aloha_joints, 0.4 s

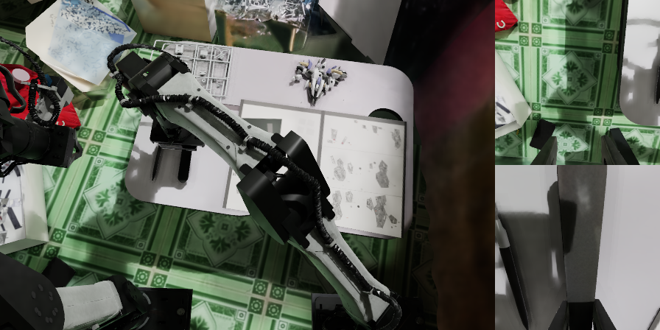R joints 48 144 133 -78 0 51, 327 145 36, 0 2 -100, -5 -100 -2, 20. L joints 29 88 68 -59 8 35, 278 350 115, 23 -3 -97, -12 -99 0, 37. Camera 57 -1 716, 32 2 -95, 3 -100 -1
[0.511, 1.535, 1.187, -1.035, 0.140, 0.616, 0.40, 0.841, 2.518, 2.315, -1.354, -0.004, 0.894, 0.22]

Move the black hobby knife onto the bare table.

[0.514, 1.522, 1.187, -1.035, 0.150, 0.623, 0.41, 0.847, 2.555, 2.294, -1.327, 0.009, 0.924, 0.00]
